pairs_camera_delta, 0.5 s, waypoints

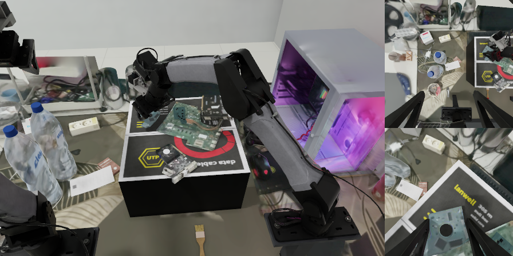R -158 -58 900, -37 42 83, 66 -51 55, 67. L -401 -130 569, -7 32 94, 99 -5 9, 92. Camera 820, 0 -73 -68

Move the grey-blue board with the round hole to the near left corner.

R: position x=-15 y=+85 z=-112 rotation rx=+0.0 ry=-18.7 rz=-17.7 grip=-5 | L: position x=+0 y=+0 z=+0
